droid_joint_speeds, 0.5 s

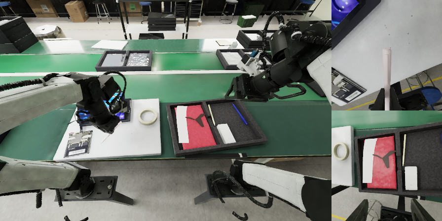R joints -8 66 78 -82 -16 -5, 226 -262 262, 37 24 -90, 6 -97 -23, 59. L joints -21 78 55 -69 0 10, 193 208 109, -2 1 -100, -51 -86 0, 7. Camera -85 -16 588, 62 -1 -78, -2 -100 0

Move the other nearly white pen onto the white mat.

[0.00, 0.00, 0.00, 0.00, 0.00, 0.00, 0.36, -0.69, 0.51, 0.44, 0.07, 0.00, -0.89, 1.00]
